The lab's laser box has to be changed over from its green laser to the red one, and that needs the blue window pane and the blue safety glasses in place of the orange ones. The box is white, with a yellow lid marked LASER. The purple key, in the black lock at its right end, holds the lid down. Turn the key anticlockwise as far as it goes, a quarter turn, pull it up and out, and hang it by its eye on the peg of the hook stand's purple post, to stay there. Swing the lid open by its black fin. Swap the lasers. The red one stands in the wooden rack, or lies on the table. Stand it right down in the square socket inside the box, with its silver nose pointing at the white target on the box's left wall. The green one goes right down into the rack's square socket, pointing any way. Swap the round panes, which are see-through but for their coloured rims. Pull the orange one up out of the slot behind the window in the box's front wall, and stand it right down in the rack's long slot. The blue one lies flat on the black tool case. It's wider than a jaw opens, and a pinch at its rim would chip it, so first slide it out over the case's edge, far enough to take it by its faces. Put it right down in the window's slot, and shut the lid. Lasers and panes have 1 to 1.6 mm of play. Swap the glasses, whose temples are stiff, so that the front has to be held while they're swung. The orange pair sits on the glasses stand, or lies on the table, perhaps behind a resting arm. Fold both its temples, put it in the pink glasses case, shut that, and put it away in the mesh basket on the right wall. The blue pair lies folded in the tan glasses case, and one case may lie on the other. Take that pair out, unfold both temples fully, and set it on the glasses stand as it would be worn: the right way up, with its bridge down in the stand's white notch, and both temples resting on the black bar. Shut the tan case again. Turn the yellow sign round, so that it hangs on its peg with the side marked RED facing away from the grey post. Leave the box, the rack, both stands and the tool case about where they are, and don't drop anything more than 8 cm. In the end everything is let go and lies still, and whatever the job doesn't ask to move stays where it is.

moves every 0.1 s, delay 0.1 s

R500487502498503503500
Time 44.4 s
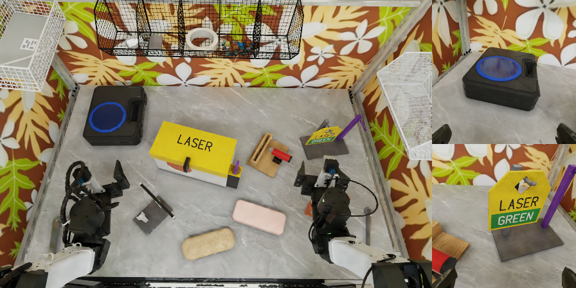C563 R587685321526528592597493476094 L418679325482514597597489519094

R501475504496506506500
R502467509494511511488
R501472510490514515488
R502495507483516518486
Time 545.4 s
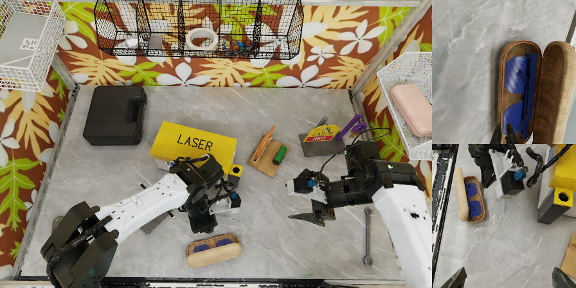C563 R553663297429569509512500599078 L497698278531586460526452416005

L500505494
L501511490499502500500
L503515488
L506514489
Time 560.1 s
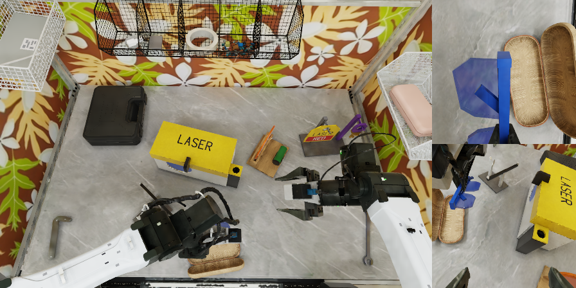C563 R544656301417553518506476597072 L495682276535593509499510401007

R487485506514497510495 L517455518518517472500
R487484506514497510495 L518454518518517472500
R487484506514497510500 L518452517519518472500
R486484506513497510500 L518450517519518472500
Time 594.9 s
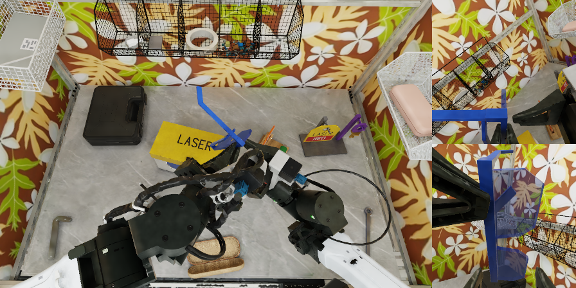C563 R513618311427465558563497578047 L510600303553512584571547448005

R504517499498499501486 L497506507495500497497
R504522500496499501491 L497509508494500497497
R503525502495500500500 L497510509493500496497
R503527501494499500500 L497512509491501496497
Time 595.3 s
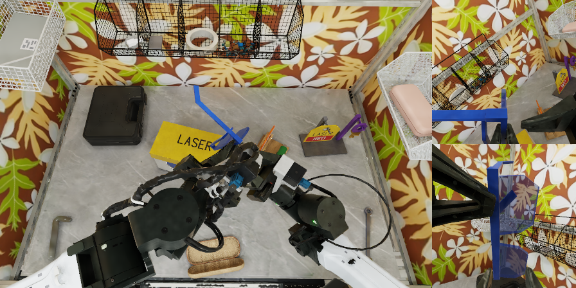C563 R515620310427462558563499578032 L509602305554514583573542446005

R504528501494499501500 L496514510490501496497
R505529500494500502500 L496516510489501495497
R504529499493499502500 L495516509488501495497
R505527497493500502500 L495517509487500494497
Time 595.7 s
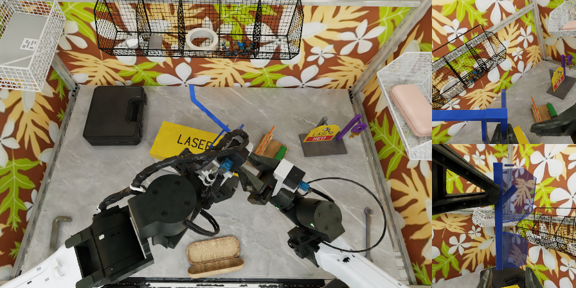C563 R516627310427464559562504579032 L507606308554519582575532442005

R506525497493500502500 L494518509486500494497
R505526497492500502500 L494518510485500493497
R504526497491500502500 L492518510485500493497
R503527497490500501500 L492517509484499492497
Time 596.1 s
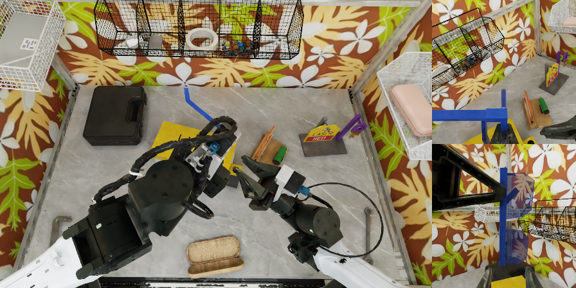C563 R517632308428466560561510579032 L505611312555527579578519440005

R503527497489500501500 L491518507484499491497
R502526495489499500500 L491518507483498491497
R501524492488499500500 L490519507483498491497
R501522491488499500500 L489520506482498491497
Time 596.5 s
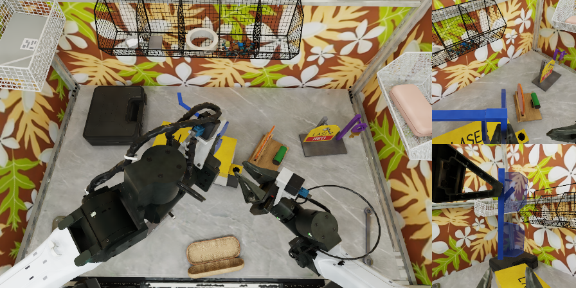C563 R518638307428470562560516578032 L502615314555533577580505440005

R500522491487498500500 L489520506481497490497
R499525492485498498500 L488521505480497490497
R498527493483498497500 L488521504480496490497
R498526491482498496500 L488521503480496490497
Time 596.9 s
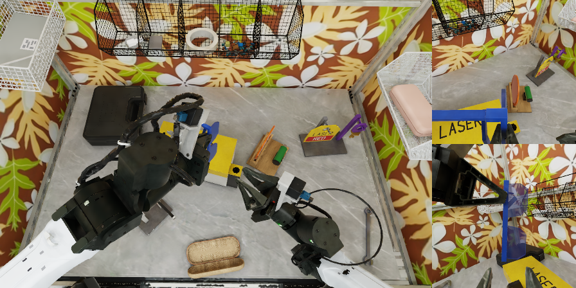C563 R518640303427473563558524578032 L498621316555541572582487445005

R499527491482498496500 L487520502479495490497
R498528492481497495500 L487520501479495489497
R497530493480497494500 L486519501479494489497
R496528493479497493500 L486518500479494489497
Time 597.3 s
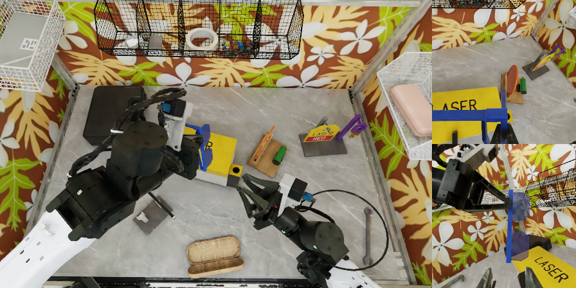C563 R517641299425480563555533576032 L494626317555549567583468455005

R495524493480496494500 L486518499478494489497
R495517494480496494500 L486518498478493489497
R495513494481496494500 L486517496478493488497
R495510493481496494500 L487515495478493488497
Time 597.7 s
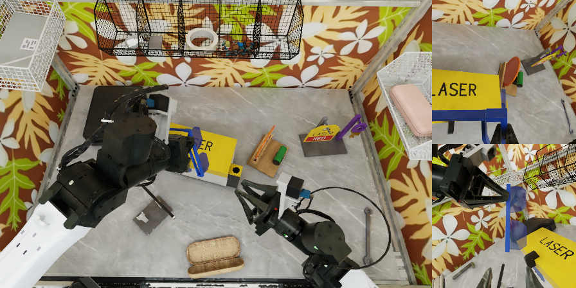C563 R517644296423493563554544572032 L489631318556556561582451470005

R495510492482495494500 L487514495478492488497
R494511492481495494500 L487514494478492489497
R492510492481494493500 L487513494479492489497
R492508492482494494500 L487512493479492488497
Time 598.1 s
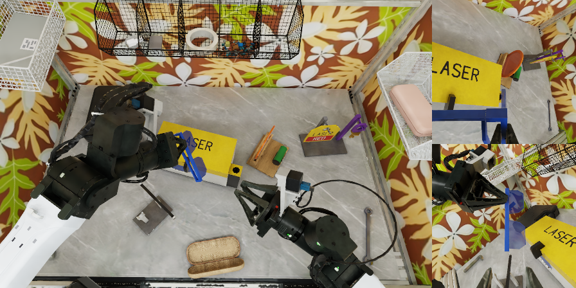C563 R516643294421505561553554565032 L485635317557561554576436492005

R493505492483494494500 L487512492479492488497
R494505492483494494500 L488511491479492489497
R494504492483494494500 L488512491479492489497
R493503494483495494500 L489511490479492489497
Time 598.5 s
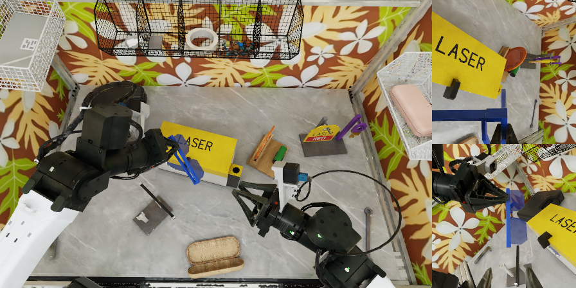C563 R515639292419513557552560561032 L481636316559564549569429509005

R492505495483495493500 L489510491479491489497
R492504496484496494500 L490510490479492489497
R492504496485496494500 L490509490480492490497
R493503495486496494500 L491508490481492490497
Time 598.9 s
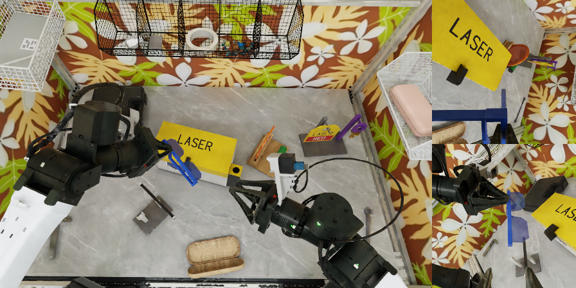C563 R514636291418524552553566553032 L477638315561566543558425531005

R492501495486496495500 L492507489481492490497
R491501495487496495500 L492506489482493490497
R490502496488497495500 L492506490482493490497
R489503496489497495500 L493506490482493491497
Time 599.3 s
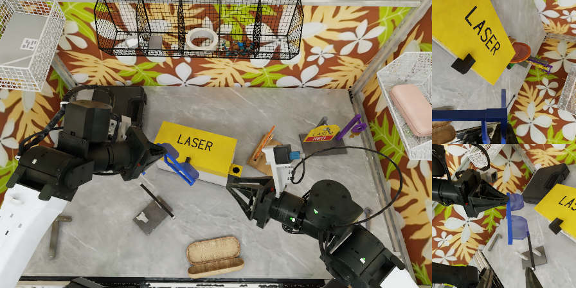C563 R512632291418532547554570547032 L474638313564566539548426547005

R489503496490498496500 L494505489483494491497
R490502496491499496500 L494505489484494492497
R491502497492500497500 L494503490485494492497
R494503498494500497500 L497503491488496494497
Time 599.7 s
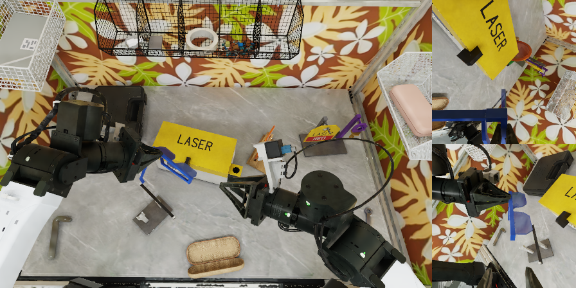C563 R509630289417536543554573542032 L472638312566566536538430560005

R495504500495501497500 L497503491489497494497
R493504500495502497500 L497502491489497495497
R493503500496501498500 L497503492490498495497
R492503500497502498500 L497502492490497495497
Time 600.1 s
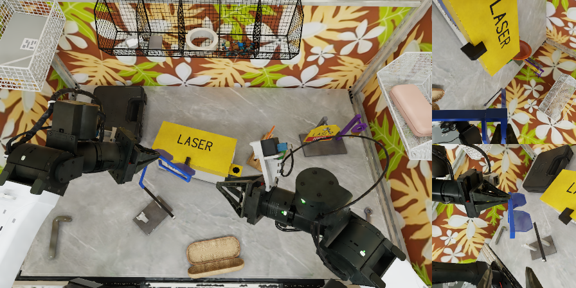C563 R507629289418539542555574539032 L471638312567566534533432566005

R492504500497503498500 L497502492490497495497
R493503500498502498500 L498502493491498496497
R496504501 L499502493493499497497
R498504502 L500502493495500498497
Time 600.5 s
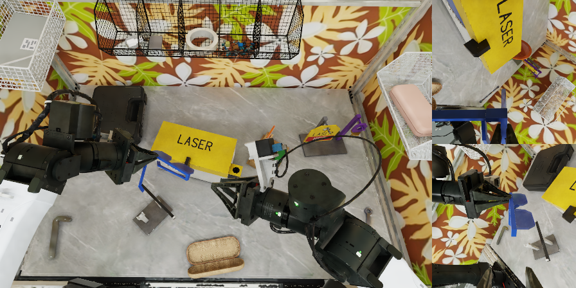C563 R505629288419540543556574537032 L471638311568566533528435571005

R498504501 L500502494496501498497
R498504501 L500502494496501499497
R498504500 L500502494496501499497
R498504500 L499502494496501499497
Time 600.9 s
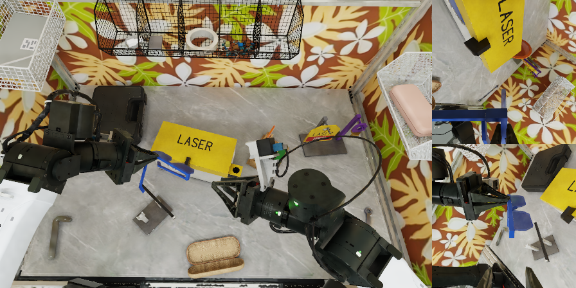C563 R506629289419540544556574536032 L471638311568565532527436572005

R498504500 L499502495497501499497
R497504500 L500502495497501499497
R498504500 L500502495497501499497
R498504500 L500502495497501499497
R497504500 L500502495497501499497
R497504500 L500502495497501499497
R497504500 L500502495497501499497
R498503500 L499502496
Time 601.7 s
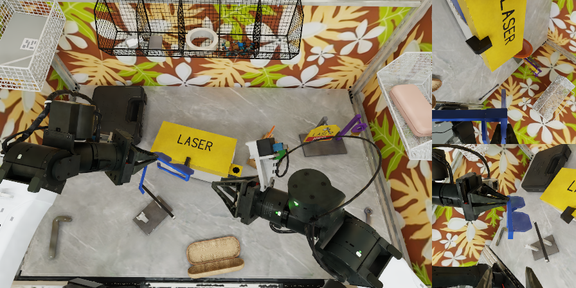C563 R506629289419540544556574536032 L471638310569565531527437572005

R497504500 L500501498
R498503500
R498502500
R498502500
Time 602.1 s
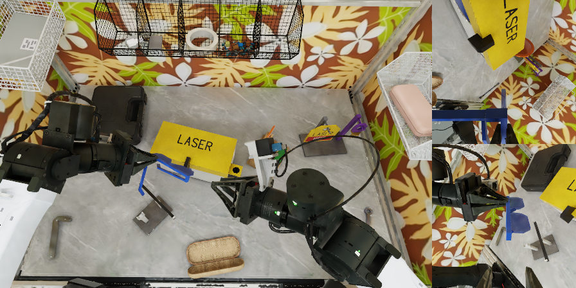C563 R505629289420540544557574536032 L471638310569566530527438574005

R498502500
R499502500
R499502500
R499502500
R499502500
R499502500
R499502500
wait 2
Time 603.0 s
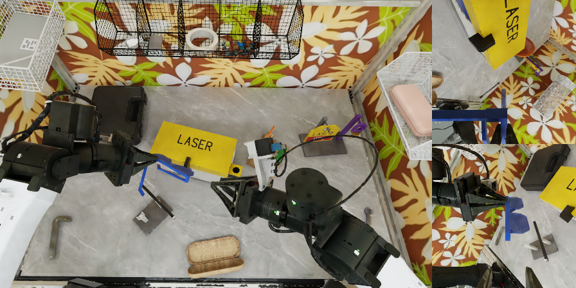C563 R505630289420541543557574535032 L471638310569566530527438574005

R496500499501501500500 L499500499499499499497
R494500498501503501500 L498500499497498498497
R492500498501505501500 L497500498496497497497
R492500501502507502500 L496501498495496497497
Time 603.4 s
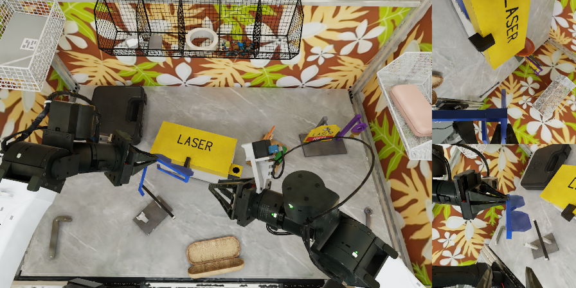C563 R504630287420541543557574536032 L470638310570565530527438574005

R492501503503508504500 L498501498495496497497
R492504505503509504500 L498501497495497498497
R492508505504510504500 L499501497495498498497
R493508504505511505500 L499501497496498498497
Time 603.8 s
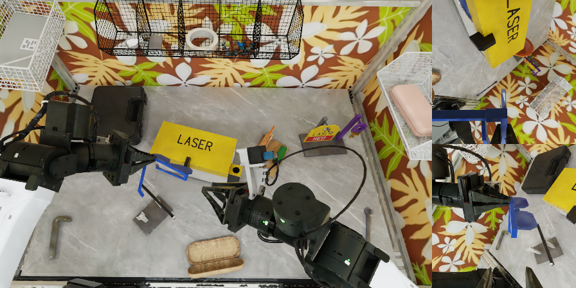C563 R500630286422539549558574535032 L470638309570565529524440576005

R493508505506511506500 L499501498497498499497
R494506506507512507500 L500501499497498499497
R495502507507512508500 L499501499498498499497
R494500507508512509500
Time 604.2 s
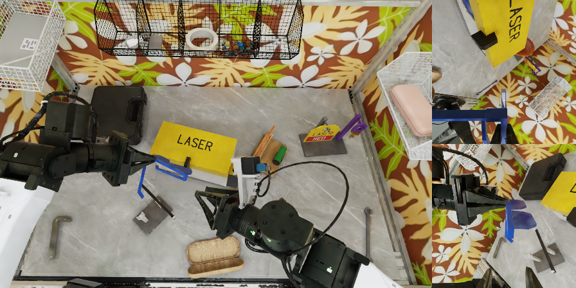C563 R497634285425535556559573534032 L470638309571565529523441577005

R494501508508512509500
R493504508507512508500
R493505508507512507500
R493503508507512508500
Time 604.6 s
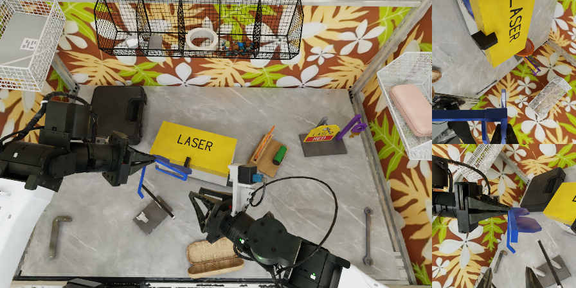C563 R493636286428526564558574534032 L470638309571565529523441577005

R494502509507512508500
R495502510507512508500
R495502510508512507500
R495502509508512507500
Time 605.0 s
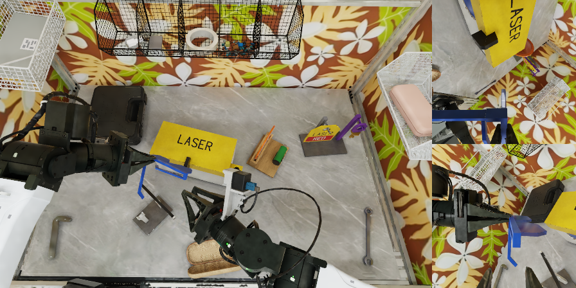C563 R488638288434517573556576533032 L470638309571565529522442578005

R495502509508511507500
R496502509508511506500
R497502510508511506500
R497502509508511506500
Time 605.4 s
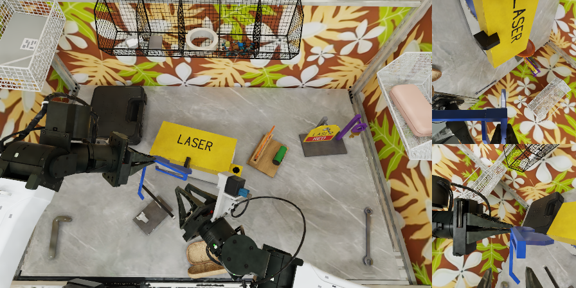C563 R485639290439510579555576533032 L470639309571565528522442579005

R497502509508511506500
R497502509508511506500
R498501509508510505500
R499500508507509505500
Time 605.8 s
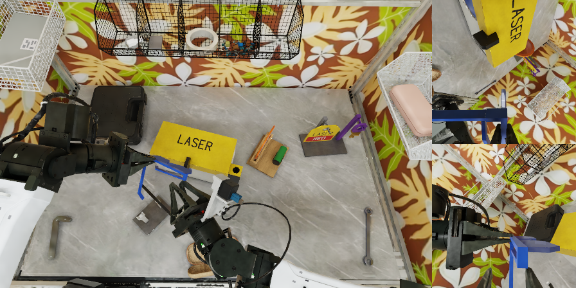C563 R481640293447501585555577533032 L469638309571565529522442578005

R501497505506507504500
R501496504505506504500
R500495503505505504500
R498497504504505503500
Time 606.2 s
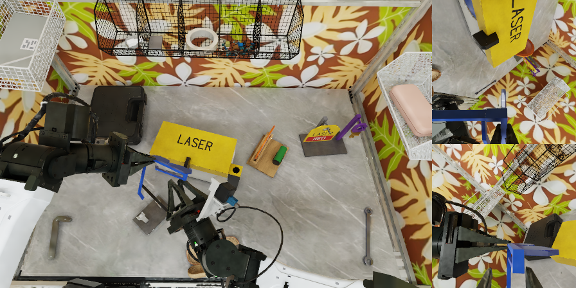C563 R480641296454495588555577533032 L469638309571565529522442578005

R497497503504504503500
R497497503504504503500
R498498503504504503500
R499498502503503502500
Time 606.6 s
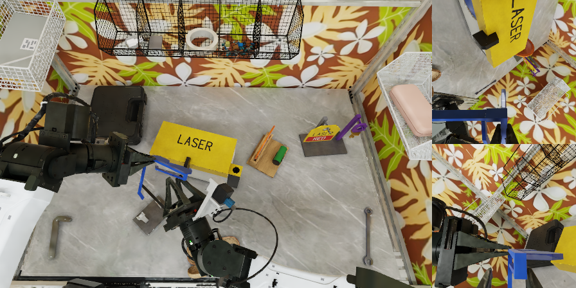C563 R479641297457492590554577533032 L469638309571565529522442578005

R500499501503502501500
R500498500
hold
hold
